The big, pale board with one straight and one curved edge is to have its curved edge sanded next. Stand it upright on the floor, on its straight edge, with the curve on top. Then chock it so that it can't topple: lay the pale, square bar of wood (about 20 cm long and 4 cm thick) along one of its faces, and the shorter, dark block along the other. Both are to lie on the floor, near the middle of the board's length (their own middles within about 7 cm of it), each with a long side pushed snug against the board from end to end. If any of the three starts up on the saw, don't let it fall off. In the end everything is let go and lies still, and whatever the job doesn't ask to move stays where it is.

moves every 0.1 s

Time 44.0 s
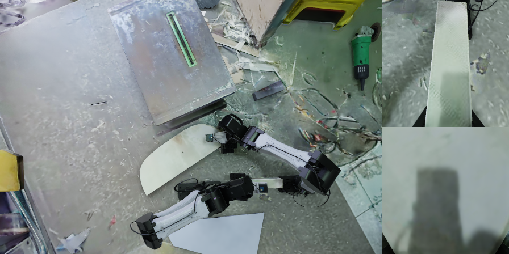C584 R537767262459591496493502600094 L568742215569573505506501400037

R499503500500500500460
R499503500
R499503500
R500500500
R500498500
R500495500502500500490
R500492500504500500490
R500488500506500501490
R500485500507500501490
R501483499509499502490
R502481500510499503490
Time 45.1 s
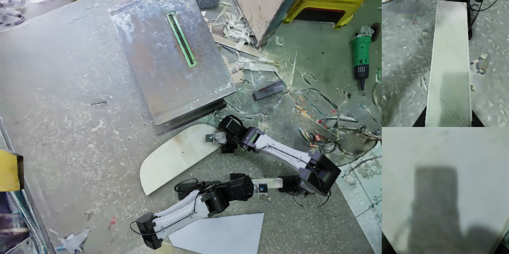C584 R538767262461592498496500600089 L568742215569573505506501400037

R504481500510498505460
R505481502509498505460
R508481503509498506460
R510482504509498506460
R512481504508498508460
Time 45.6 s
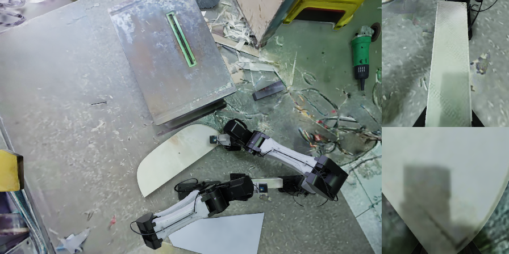C584 R543767262462592505498493600034 L568742215569573505506501400037

R516481504507498508460
R521481507507499508474
R524481508507500508500
R531483508506501506500
R533485505505501505500
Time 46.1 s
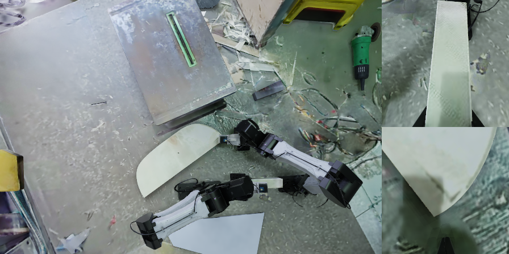C584 R552764264457590512501487599000 L568742215569573505506501400037

R533488503503501504500
R534489502502501503500
R535490502502500503500
R535491501501500502500
R535492499501500502500
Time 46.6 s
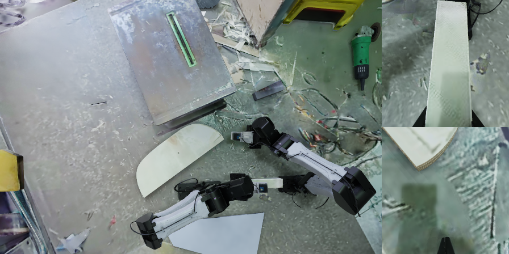C584 R565763267456588516507485599000 L568742215569573505506501400037

R535493498
R537494496500499501500
R537495495499499501500
R537496493499499501500
R537497492
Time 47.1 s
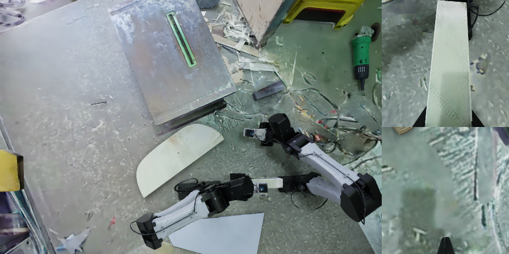C584 R578762271456587520512484598000 L568742215569573505506501400037

R537497491498498500500
R536497491498498500500
R535498490
R535499488498498501500
R534499488498497501500
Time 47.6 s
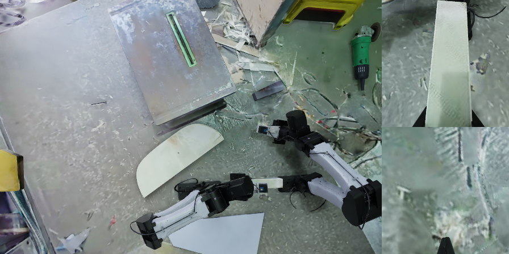C584 R592762273457588522516483597000 L568742215569572505506501400037

R533498487498497501500
R533498488498497501500 L504503507500497500490
R532498487498497501500 L508506515500494500490
R532498487498496502500 L511509522500491500490
R530498487498496502500 L512511526500489499490
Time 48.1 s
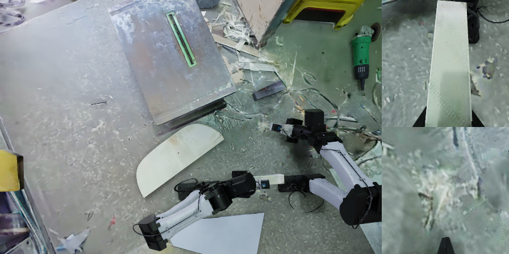C584 R606762275459588523519484597000 L571743219568573508510501401037

R527497487499496502500 L513512526500489499490
R522496488499496502500 L512514526500488499490
R518496489498495503500 L512515526500488500490
R515495491498496503500 L511515527500487499490
R510495491498496503500 L510513526500487499490
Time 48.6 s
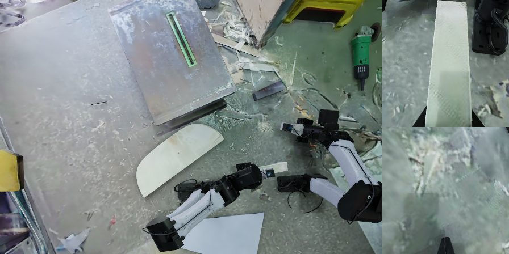C584 R617762275459588523520484597000 L576748228566574515522500402037

R505495489499496503500 L507513523500488499490
R502495489499496503500 L506510520501489499490
R499495489498497503500 L502508514500492499490
R498495490498498503500 L500509512500493500490
R498495490498498503500 L499509511500493500490
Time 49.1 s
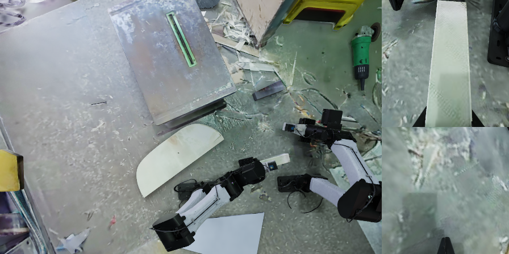C584 R619762275459588523518483597000 L580749234566572521530501404037

R498495490498498504500 L499511510499493501490
R499495490498499504500 L499511510499493501490
R499495491498499503500 L498510510499493501490
R498495491498499503500 L498509510499493501490
R498495491498499503500 L497508508500494501490
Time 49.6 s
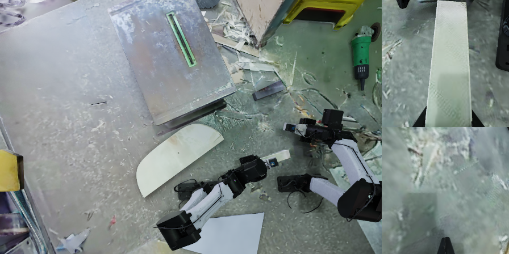C584 R619762275459588523518483597000 L581751236565573523534500406037

R498495490498499503500 L496507506500495501490
R498495490498499503500 L496505504500496501490
R497495490498499503500 L495506503499496501490
R497495490498499503500 L495506502499496501490
R497495490498499503500 L495506502499497501490
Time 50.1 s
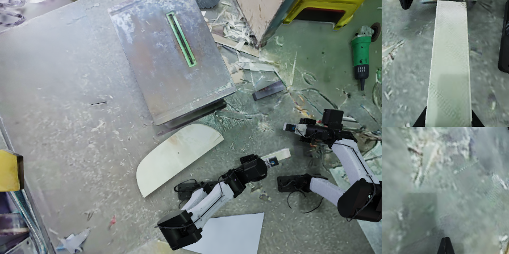C584 R619762275459588523518483597000 L582751237565572524535501406037

R497495490498499503500 L495507502499497501490
R497495490498499503500 L495507502499497501490
R498495492499499503500 L495507502499497502490
R498495494 L494507501499497502490
R499496497 L494507501499497502490
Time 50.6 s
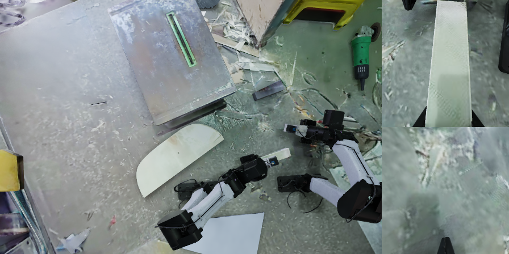C584 R619761274457587522518485597000 L582751237565572525535501406037

R499497498 L494507501499497502490
R499498498 L494507501499497502490
R499498499 L494507501499497502490
R500498499 L494507501499497502490
R499498499 L494507501499497502490
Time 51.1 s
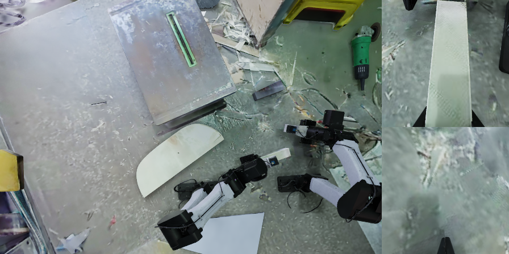C584 R619761273456587521518485597000 L582751237565572525536501407037

R499498499 L494506501499497502490
R500498499 L495506500
R500498499 L496505500
R499498499 L496505499
R499498499 L497505499
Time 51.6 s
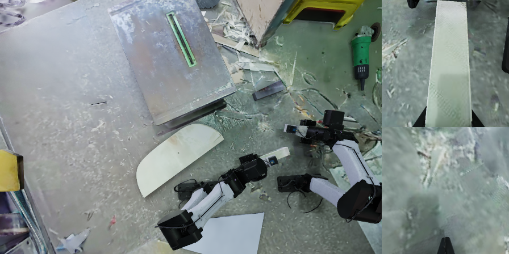C584 R619761273456587521518485597000 L581751238564573526537501407037

R500498499 L497505499
R500498499 L497505499
R500498499 L497505499
R500498499 L497505498
R499498499 L497504499
L498502499
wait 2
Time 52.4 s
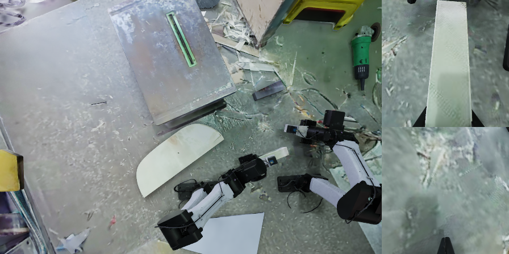C584 R619761273456587522518484597000 L581752238563573526538501407037

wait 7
L494508497500501500490
L489517495500502500490
L486522493500503499490
L489519494501505498490
L498511496503505496490
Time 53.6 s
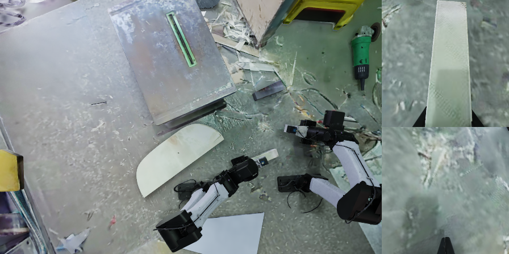C584 R619761273456587522518484597000 L573762235559577524539499408037

L505505499504505495490
L508504500504505495490
L508506500503504496490
L507504500502504497490
L505501500501503498490
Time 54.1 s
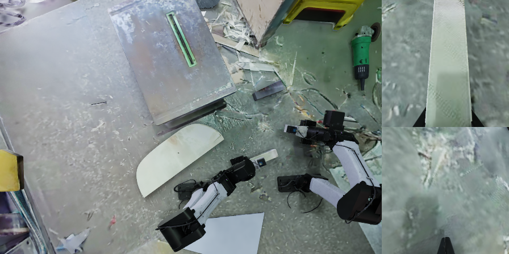C584 R619761273456587522518484597000 L574765235563574525537500407037

L504500500501503499528
L503500500501503499528
L503500500501503499525
L501502498
L500503497
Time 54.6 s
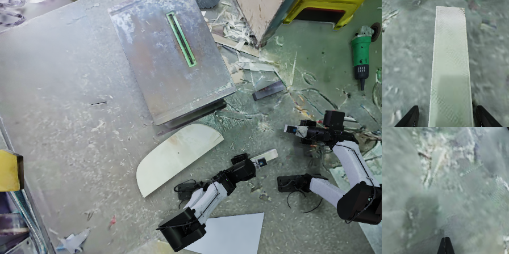C584 R619761273456587522518484597000 L575764236564572526537501407063

L500504497
L498489496
L497474496
L497466496
L491463496497500502500
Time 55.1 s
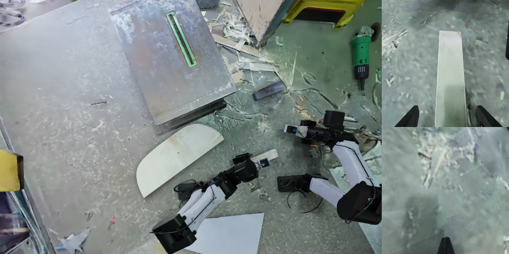C584 R619761273456587522518484597000 L576753237567568528537502407063

L482471493493497504500
L468484492488491505500
L459493493485486503500
L453502494482482502500
L453505492480480501500
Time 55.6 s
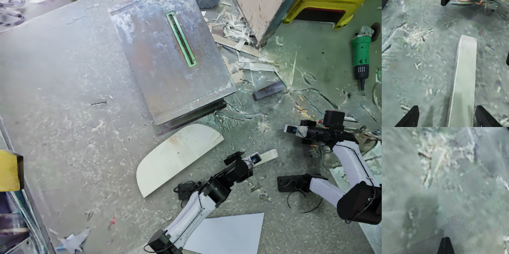C584 R619761273456587522518484597000 L564744239563568536554494416063

R492488501499500500527 L460504490481483500500
R483476502499499500527 L466502489482486499500
R477467504500499499519 L472501489483488499500
R471469505500499498513 L473499489485489498500
R467478502497500497512 L474497489486490497500
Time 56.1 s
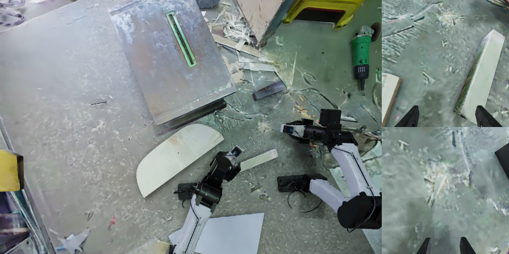C584 R609752273454586520513484598036 L549744241555573541574480436063

R467487499495501497506 L476496489487491496500
R467491499496501496510 L479496488488493496505
R466492502497502496509 L481496487488494496505
R464492503498501495505 L482496488488494495500
R462492506498501495510 L482495489488494495500
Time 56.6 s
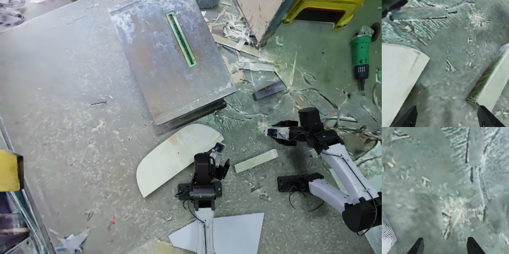C584 R593749269455589511505490599050 L536743242547576545586472458067

R461493507498501495510 L483495489488494494500
R462494507498501496505 L484494490489495494500
R461494506499501496510 L485493490490494493500
R460494506499501496510 L485492491490494493500
R459494506499501496505 L486492492491494493500
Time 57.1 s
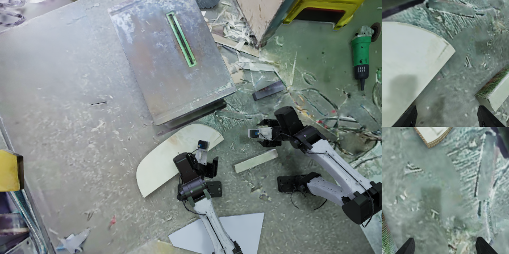C584 R576747267458590504499495600066 L524741242541580544591465479067

R459494506499500496510 L486492493491493492500
R458494505499500496510 L486492493491492492500
R459494504499499496505 L486491494492491492500
R458495503499499496510 L486491495492491492500
R458496503499499496510 L485492494491490492500
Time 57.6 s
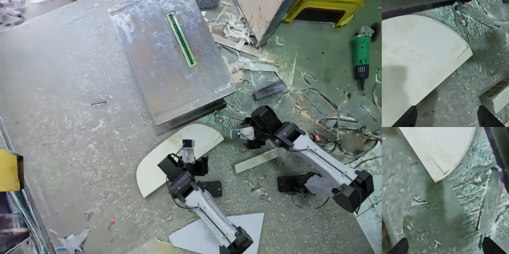C584 R559744266460592499494499600083 L514740243537582544591459500067

R458496502499499495505 L485493494490490492500
R457497502499499495510 L484495492490489493500
R457497501499498495509 L483495491490488493500
R458498501499498496505 L484496490490488493500
R473500502500500496500 L480496489488485492500
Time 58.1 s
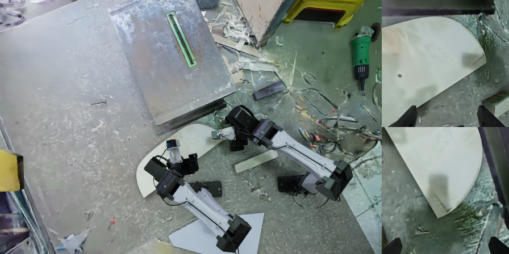C584 R541742264463593493488502599094 L503739242532585542588457520067

R488502503501501497500 L477497487487482491500
R498503504501502497500 L473498484485479490500
R498503506502502498500 L473499482485478490500
R497503507502501498500 L475500480485478489505
R496502508503501499500 L476502479485478489505
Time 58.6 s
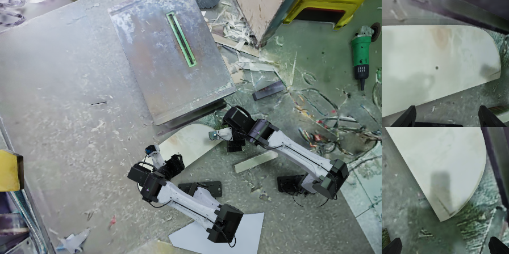C584 R540742263464593492488504599094 L487740237525589538575457551070

R496502508503501499500 L477503477485477488500
R496502508503501499500 L476503476485477489500
R496502508503501499500 L476503476486477489500
R495502508503501499500 L476504476486477489500
R495502508503501499500 L475504477486477489500
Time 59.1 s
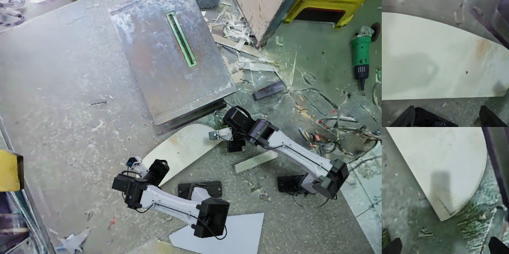C584 R540742263465593492488505599094 L474742229521593531551463577072

R495502508503501499500 L474505477486476490500
R495502508503501499500 L473505477486476490500
R495502508503501499500 L474505477486475490500
R496502507 L473505477486475490500
R497502504 L474505477486475490500
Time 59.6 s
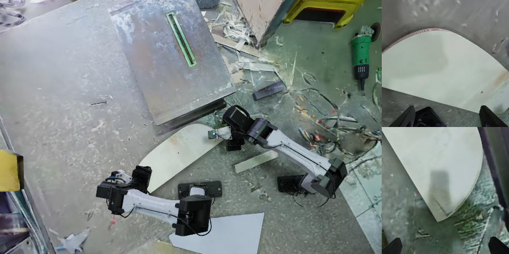C584 R540743265466594493489503599094 L459744221517596522522474594072

R498501503 L474506476487475489500
R497500502 L475506476487475489500
R497500502 L487504483490482490500
R498500501 L491504485491484490500
R498500501 L494503486491485490500
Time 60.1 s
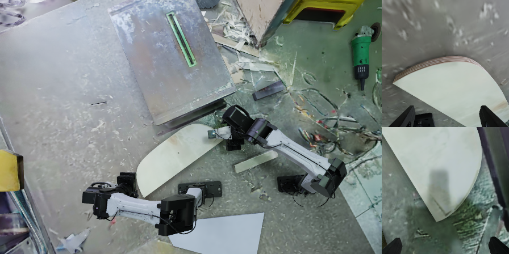C584 R540743265466594494490503599094 L447746215516598516496485599072

R498500501 L491504485491484490500
R498500501 L500503488493488489500
R498500501 L503503490494490489500
R498500501 L505502491495491489500
R498500501 L505502491495491489500
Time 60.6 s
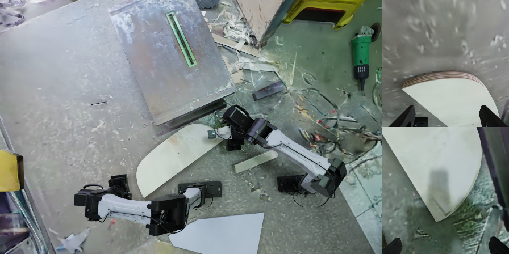C584 R540743265466594494490503599094 L440747212515598512482491598072

R498500501 L506502491496492489500
R498500501 L508502492496493489500
R498500501 L508502492496494489500
L508503493496494489500
L508502493496495489500
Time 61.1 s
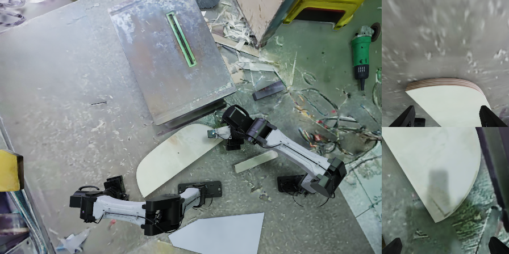C584 R539743265466594494490502599094 L437747210516598510474495596072

L511502494497496490500
L514501496498497490500
L515501497498498490500
L515501497499499490500
L515501497499500491500
